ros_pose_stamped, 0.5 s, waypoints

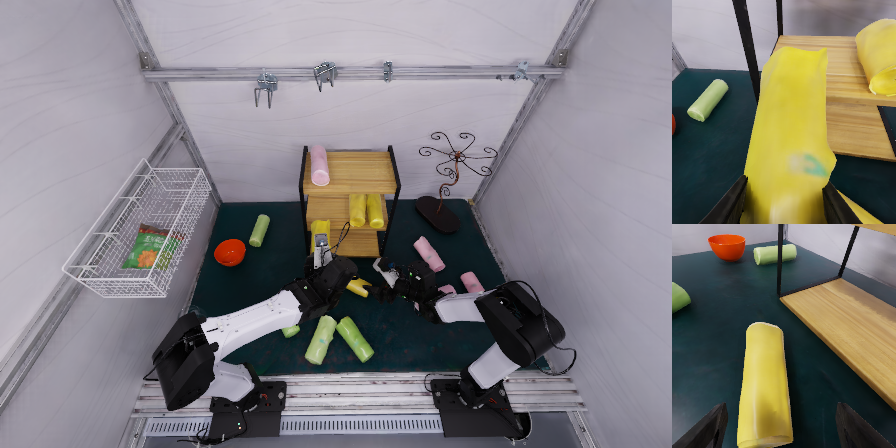R 319 -59 91, 52 76 -39, 83 -56 3, 76. L 322 103 223, 92 12 -37, 11 -99 -3, 43. Camera -133 60 892, 65 0 -76, -1 -100 -1
right_pose: {position: {x: 0.3186, y: -0.0593, z: 0.0912}, orientation: {x: -0.731, y: -0.398, z: -0.494, w: 0.252}}
right_gripper: {position: 0.0763}
left_pose: {position: {x: 0.3221, y: 0.1034, z: 0.2231}, orientation: {x: -0.827, y: -0.039, z: -0.560, w: 0.045}}
left_gripper: {position: 0.0433}

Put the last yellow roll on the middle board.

right_pose: {position: {x: 0.3028, y: -0.0588, z: 0.0730}, orientation: {x: -0.734, y: -0.412, z: -0.467, w: 0.269}}
right_gripper: {position: 0.0770}
left_pose: {position: {x: 0.3248, y: 0.1066, z: 0.2431}, orientation: {x: -0.813, y: -0.061, z: -0.578, w: 0.038}}
left_gripper: {position: 0.0000}
